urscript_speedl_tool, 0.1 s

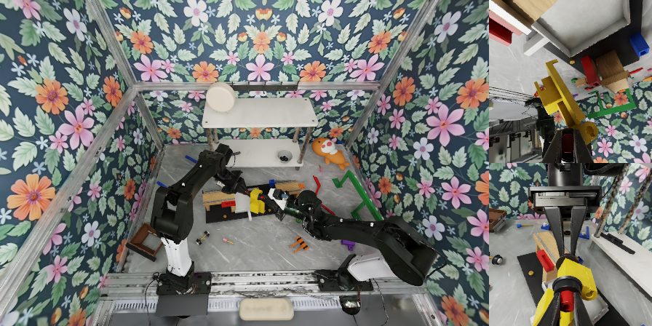R 84 724 398, -86 20 47, 44 -19 88, 14. L 5 738 439, 66 74 -13, 41 -21 89, 13. Camera 908, 0 78 63, 100 0 0

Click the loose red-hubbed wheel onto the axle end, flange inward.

speedl(in_tool([0.000, 0.000, 0.000, 0.00, 0.00, 0.00]), a=5) # right
rq_move(255) # right
speedl(in_tool([0.000, 0.000, 0.000, 0.00, 0.00, 0.00]), a=5) # left
rq_move(255) # left
